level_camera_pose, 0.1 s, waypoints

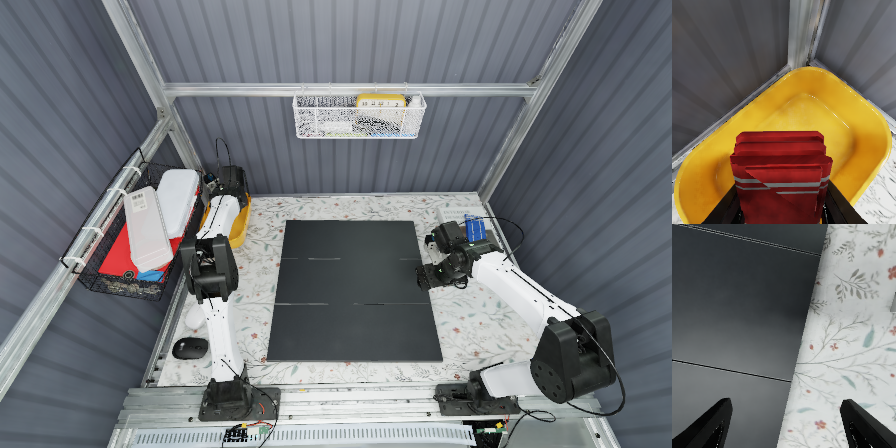R 290 766 406, -5 97 25, 98 0 19, 77. L -387 754 678, -54 70 46, 66 2 75, 51. Camera 887, 0 78 63, 100 -1 0
R572692352495597525598500519077 L403689419446570546566502575051

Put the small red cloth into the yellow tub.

R573691351495597525598500519078 L400689423442567546563501577045
